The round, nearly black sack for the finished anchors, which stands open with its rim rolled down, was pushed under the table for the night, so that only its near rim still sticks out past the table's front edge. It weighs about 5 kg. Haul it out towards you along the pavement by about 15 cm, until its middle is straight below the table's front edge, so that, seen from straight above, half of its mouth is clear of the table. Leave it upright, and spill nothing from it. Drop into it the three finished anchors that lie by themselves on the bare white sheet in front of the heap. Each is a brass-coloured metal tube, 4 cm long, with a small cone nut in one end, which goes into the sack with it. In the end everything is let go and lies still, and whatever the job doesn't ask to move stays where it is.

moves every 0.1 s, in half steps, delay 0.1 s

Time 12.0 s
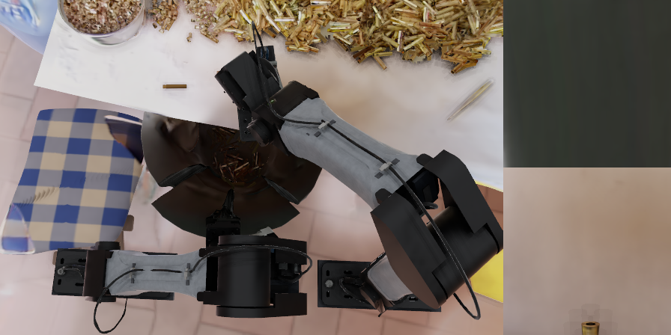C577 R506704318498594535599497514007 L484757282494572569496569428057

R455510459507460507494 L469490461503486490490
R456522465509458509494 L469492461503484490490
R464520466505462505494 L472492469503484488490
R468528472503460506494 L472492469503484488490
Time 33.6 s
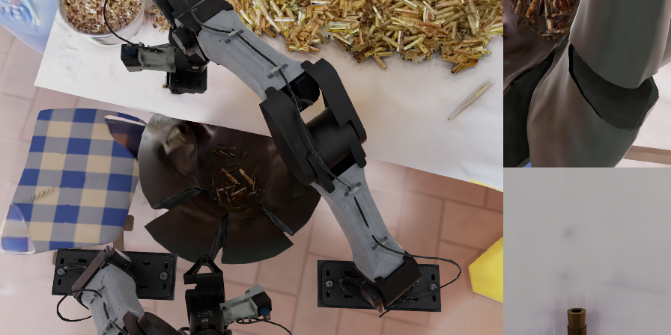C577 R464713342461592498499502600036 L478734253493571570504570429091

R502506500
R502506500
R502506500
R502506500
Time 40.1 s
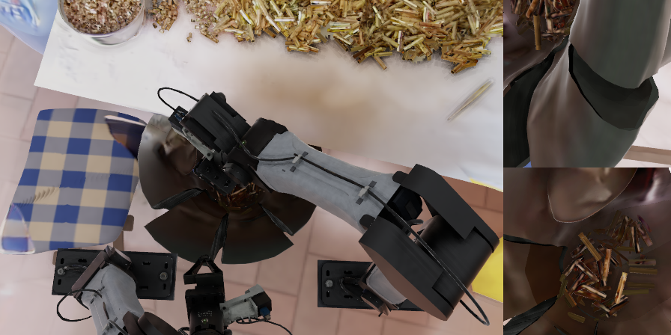C577 R488701302471594520558501582060 L478734253493571570504570429091

R518456518504498504500
R506476517
R496488517
R496488519
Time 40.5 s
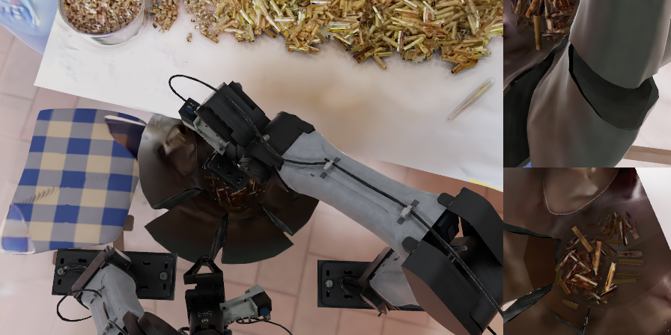C577 R490697302470593520557501582060 L478734253493571570504570429091

R496488519
R496488521
R496492517
R497498508
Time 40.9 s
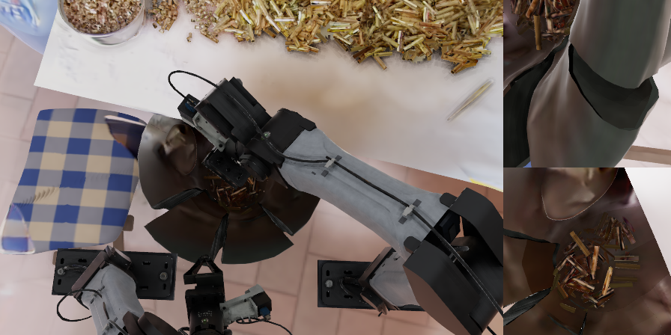C577 R490695304469593521557500582060 L478734253493571570504570429091

R500504502
R502506502
R502506502
R500506500
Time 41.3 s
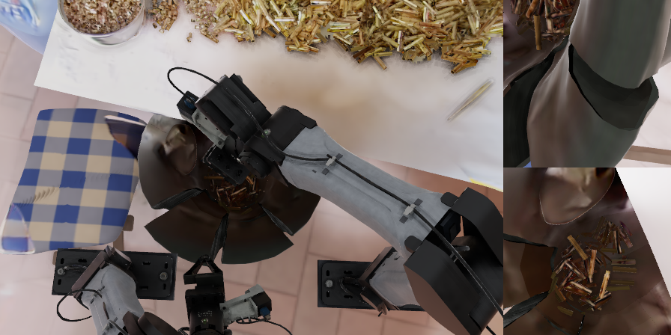C577 R490695305469593522557500582060 L478734253493571570504570429091

hold
hold
hold
hold
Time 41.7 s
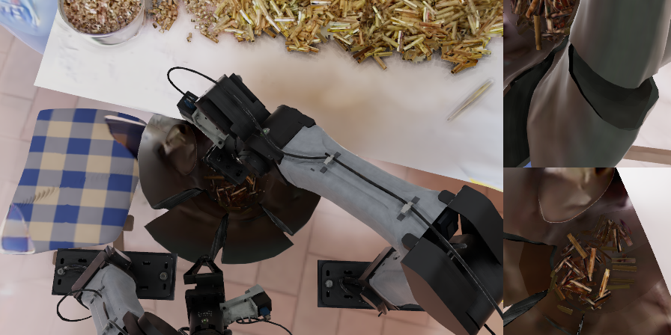C577 R490695305469593521557500582060 L478734253493571570504570429091

hold
hold
hold
hold
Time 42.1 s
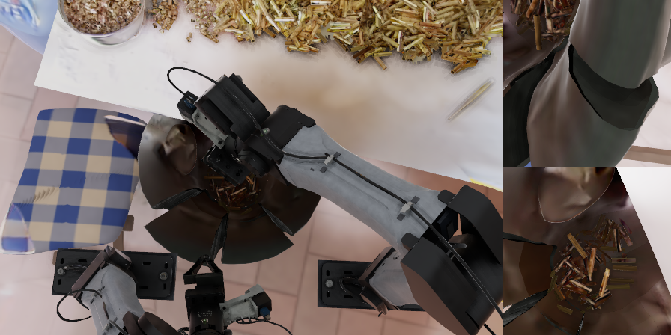C577 R490695305469593521557500582060 L478734253493571570504570429091

hold
hold
hold
hold
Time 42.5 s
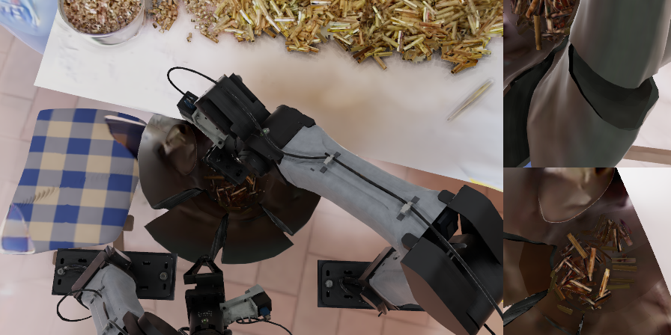C577 R490695305469593521557500582060 L478734253493571570504570429091

hold
hold
hold
hold
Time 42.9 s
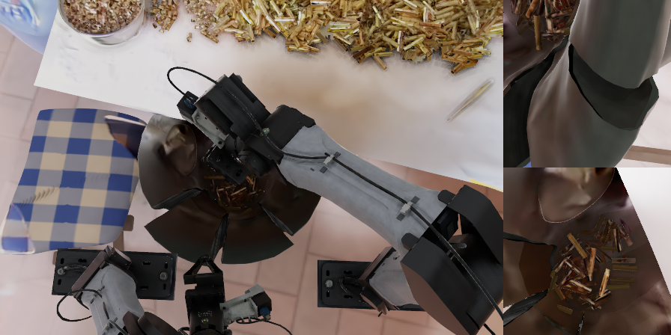C577 R490695305469593521557500582060 L478734253493571570504570429091

done
